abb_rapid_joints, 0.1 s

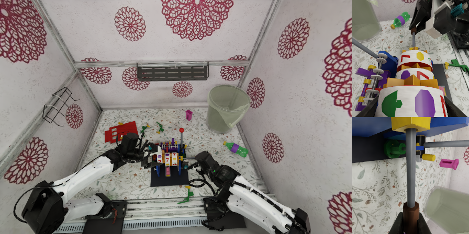R joints 42 43 31 -38 22 -58, 210 -196 147, 71 13 -69, 70 -1 71, 17. L joints -34 72 43 -12 41 39, 208 25 189, 10 -87 -49, -99 -2 -16, 72. Camera -116 -46 884, 65 -3 -76, -4 -100 0
T_ROB_R: MoveAbsJ [42.3,42.7,30.7,-38.3,21.7,-57.8], vmax, fine, tool0;
T_ROB_R: g_MoveTo 16.7;
T_ROB_L: MoveAbsJ [-34.4,71.8,43.0,-11.7,41.2,39.0], vmax, fine, tool0;
T_ROB_L: g_MoveTo 71.6;

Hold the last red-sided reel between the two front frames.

T_ROB_R: MoveAbsJ [42.3,43.2,31.1,-38.7,20.9,-57.9], vmax, fine, tool0;
T_ROB_R: g_MoveTo 14.3;
T_ROB_L: MoveAbsJ [-34.2,72.7,41.3,-10.0,40.9,40.2], vmax, fine, tool0;
T_ROB_L: g_MoveTo 30.3;
